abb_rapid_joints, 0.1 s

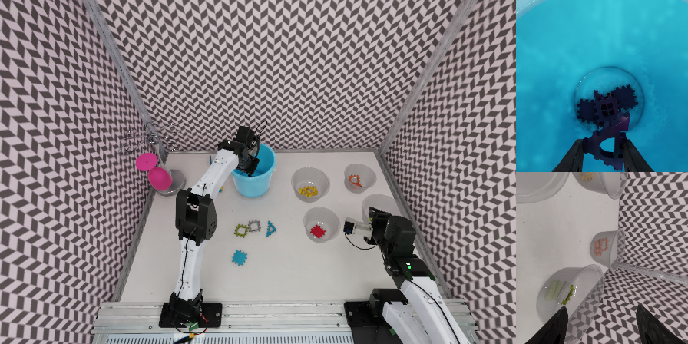R joints -2 37 22 -13 3 -89, 276 -319 157, 87 -8 -48, 48 -3 87, 64. L joints -20 127 123 -57 -2 8, 514 120 159, 45 -15 -88, -44 -89 -8, 37. Camera -103 74 892, 63 1 -78, 0 -100 -1
T_ROB_R: MoveAbsJ [-1.5,37.2,21.5,-12.7,3.3,-88.8], vmax, fine, tool0;
T_ROB_R: g_MoveTo 63.6;
T_ROB_L: MoveAbsJ [-20.0,126.7,122.8,-57.0,-1.5,7.6], vmax, fine, tool0;
T_ROB_L: g_MoveTo 37.2;

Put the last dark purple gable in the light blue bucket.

T_ROB_R: MoveAbsJ [-1.8,36.6,21.3,-12.4,3.3,-88.8], vmax, fine, tool0;
T_ROB_R: g_MoveTo 63.7;
T_ROB_L: MoveAbsJ [-19.7,126.5,123.6,-55.2,-0.6,7.4], vmax, fine, tool0;
T_ROB_L: g_MoveTo 50.1;
